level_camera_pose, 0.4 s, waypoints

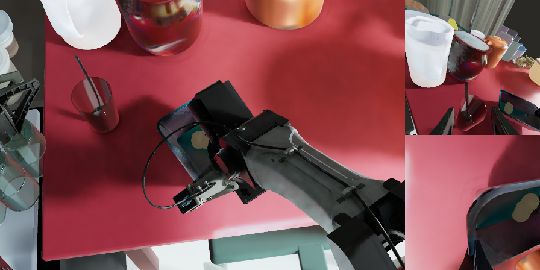R 0 810 323, -4 96 28, -53 -26 81, 3. L -319 669 414, 61 19 77, 78 -33 -54, 45. Camera 866, -7 90 43, 100 8 0
R500703331496596528447474581003 L420667354561519577578467446045

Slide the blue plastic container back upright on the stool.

R498699333493595532445470578000 L420667354561519577577467446045
